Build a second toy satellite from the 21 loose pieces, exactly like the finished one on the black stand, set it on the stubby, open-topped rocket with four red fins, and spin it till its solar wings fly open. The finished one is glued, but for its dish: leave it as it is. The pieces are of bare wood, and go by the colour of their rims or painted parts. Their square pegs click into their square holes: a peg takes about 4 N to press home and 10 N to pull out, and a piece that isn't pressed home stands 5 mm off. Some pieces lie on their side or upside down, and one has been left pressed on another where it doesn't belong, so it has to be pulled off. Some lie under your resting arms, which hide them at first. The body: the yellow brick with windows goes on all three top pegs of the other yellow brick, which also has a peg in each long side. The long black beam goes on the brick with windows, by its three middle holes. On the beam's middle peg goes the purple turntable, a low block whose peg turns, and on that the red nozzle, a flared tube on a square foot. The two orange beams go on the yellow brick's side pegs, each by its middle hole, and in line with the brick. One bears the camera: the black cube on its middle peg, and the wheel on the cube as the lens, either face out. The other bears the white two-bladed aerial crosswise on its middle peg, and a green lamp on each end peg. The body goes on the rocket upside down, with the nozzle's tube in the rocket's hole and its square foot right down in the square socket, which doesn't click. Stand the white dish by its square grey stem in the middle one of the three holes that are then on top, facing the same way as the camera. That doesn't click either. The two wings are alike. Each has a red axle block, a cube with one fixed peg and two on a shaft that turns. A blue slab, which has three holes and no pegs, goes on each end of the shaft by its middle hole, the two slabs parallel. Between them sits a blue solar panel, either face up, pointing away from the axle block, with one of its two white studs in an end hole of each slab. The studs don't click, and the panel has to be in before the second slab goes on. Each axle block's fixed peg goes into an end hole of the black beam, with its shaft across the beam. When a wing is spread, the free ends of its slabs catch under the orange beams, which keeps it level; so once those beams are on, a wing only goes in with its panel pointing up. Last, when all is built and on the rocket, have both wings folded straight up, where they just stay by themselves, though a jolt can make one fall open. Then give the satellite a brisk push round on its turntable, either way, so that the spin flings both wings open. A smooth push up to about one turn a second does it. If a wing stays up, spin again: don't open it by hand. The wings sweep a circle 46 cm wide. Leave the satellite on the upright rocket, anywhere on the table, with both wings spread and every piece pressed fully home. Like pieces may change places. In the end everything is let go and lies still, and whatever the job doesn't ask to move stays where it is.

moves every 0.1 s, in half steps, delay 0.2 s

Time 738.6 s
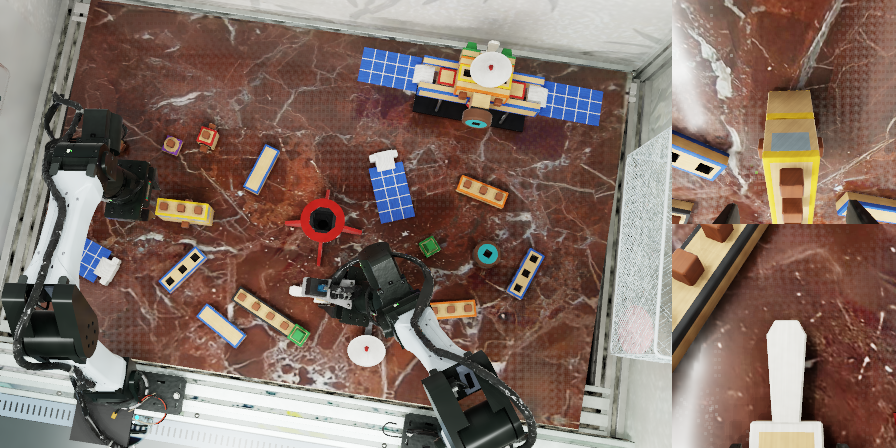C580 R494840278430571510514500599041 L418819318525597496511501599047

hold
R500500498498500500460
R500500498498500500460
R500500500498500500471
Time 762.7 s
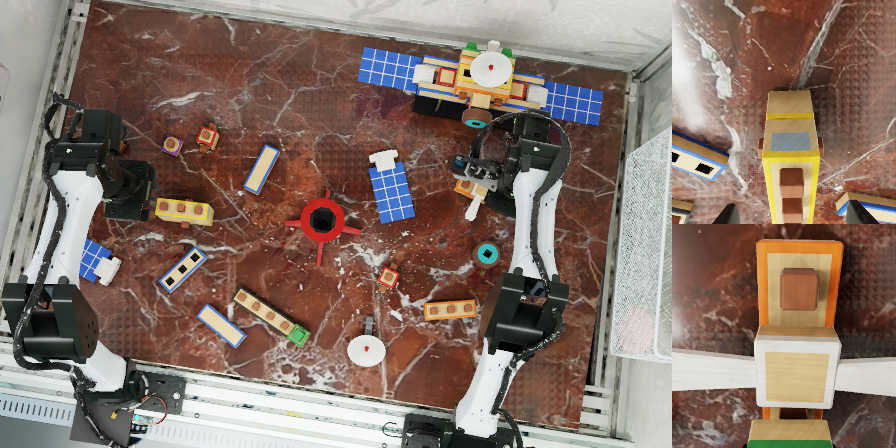C580 R579833323501600499542501591030 L418819318525597496511501599047

R493504505
R493502505
R492502503
R492502503
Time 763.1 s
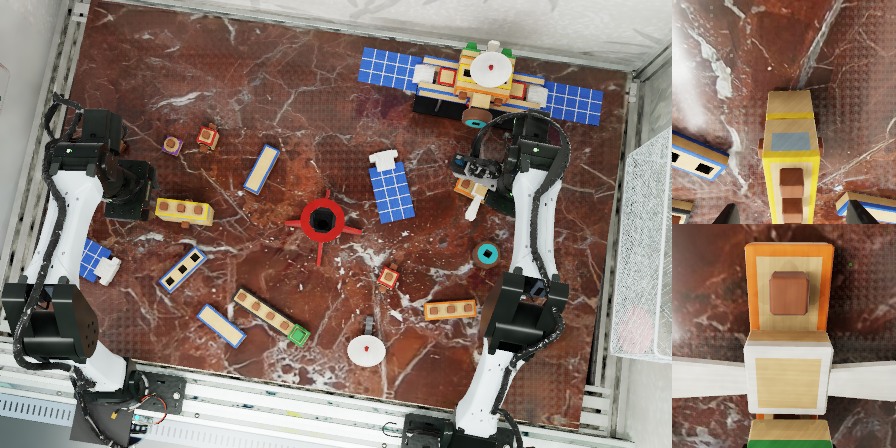C580 R578833324501600499542501591030 L418819318525597496511501599047

R494502503
R494502503
hold
R498502502
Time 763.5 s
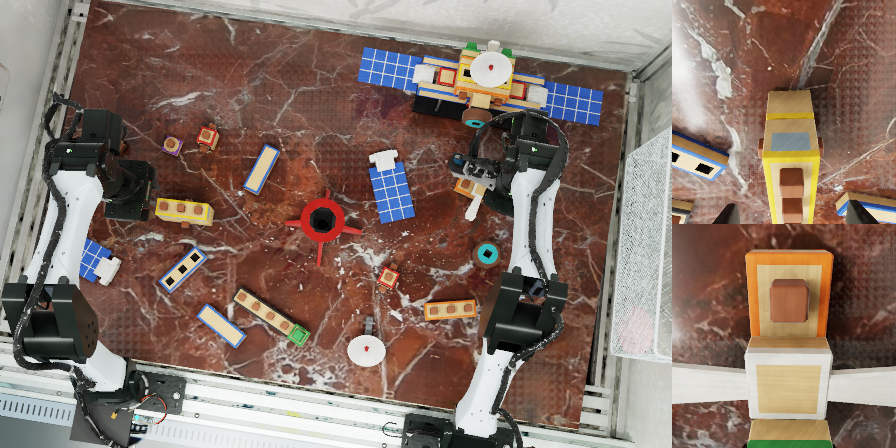C580 R578833324501600499542500591030 L418819318525597496511501599047

R498502500
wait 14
R498506498
R498508498
R502508500498502502490
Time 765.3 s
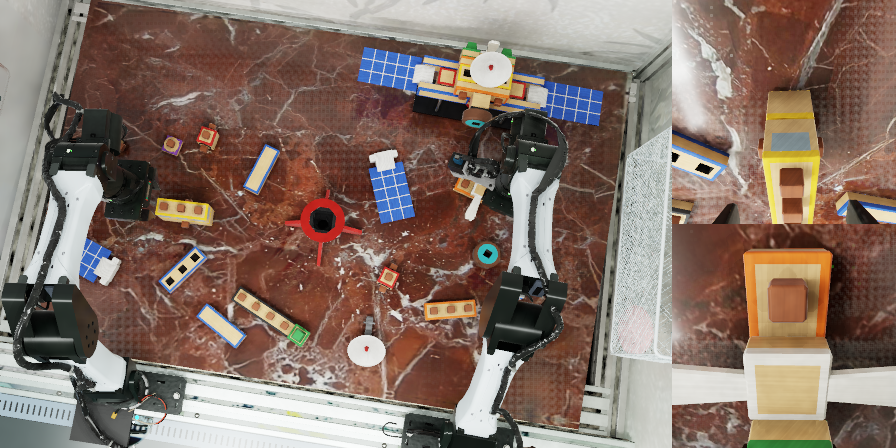C580 R577834324501600499542500591030 L418819318525597496511501599047

R506506499
R506502499
R506498501
R506498501
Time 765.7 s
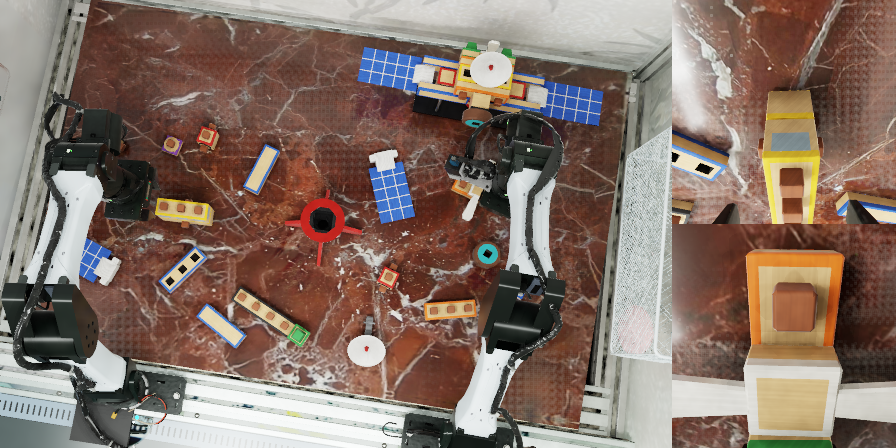C580 R577836324501600498542501591030 L418819318525597496511501599047

R508498501
R508498501
R506498501
R504498501
R502498502
R502498502
R502498502
hold
R502498502
